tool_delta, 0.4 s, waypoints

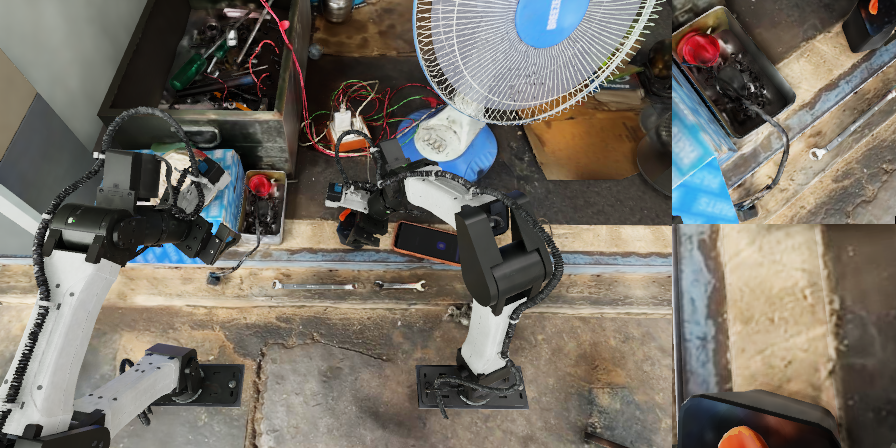R 23 799 446, -55 84 5, 13 2 99, 93. L -223 610 343, 38 80 46, 78 -1 -62, 93. Camera 855, -2 87 49, 100 2 0

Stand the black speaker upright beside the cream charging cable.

R507500484500501499501 L501500499501500500501
